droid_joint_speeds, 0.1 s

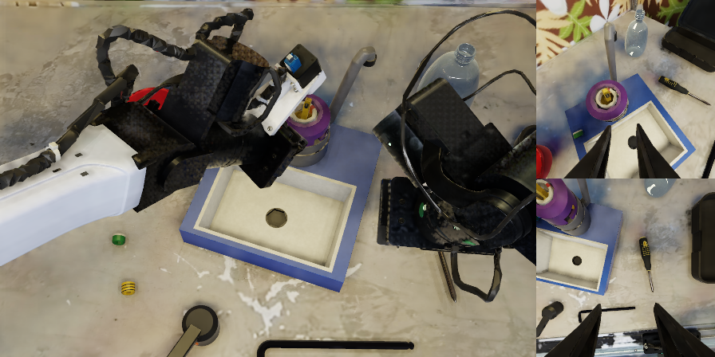R joints 37 75 69 -68 13 41, 236 -168 173, 34 -3 -94, -9 -100 0, 65. L joints -41 100 73 -15 7 6, 360 -29 151, 47 -57 -68, -77 -64 0, 31. Camera 4 0 696, 48 0 -88, 0 -100 0

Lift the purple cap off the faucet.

[0.00, 0.00, 0.00, 0.00, 0.00, 0.00, 0.30, 0.02, 0.10, 0.15, -0.06, -0.03, -0.04, 0.66]
